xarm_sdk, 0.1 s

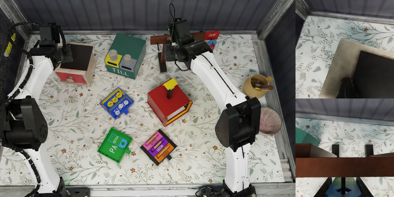R 536 -122 168, 60 5 -80, 10 -100 1, 36. L 553 346 124, 58 17 -79, 19 -98 -7, 0. Camera 1 2 928, 40 -1 -92, -1 -100 1
right.set_servo_cartesian([536.0, -122.1, 168.3, 178.9, -37.0, 6.1])
right.set_gripper_position(332)
left.set_servo_cartesian([553.4, 346.2, 124.4, -174.7, -37.1, 7.9])
left.set_gripper_position(0)

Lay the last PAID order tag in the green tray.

right.set_servo_cartesian([515.7, -123.3, 180.2, 179.3, -36.0, 5.5])
right.set_gripper_position(298)
left.set_servo_cartesian([549.6, 321.0, 127.1, -176.6, -37.4, 7.2])
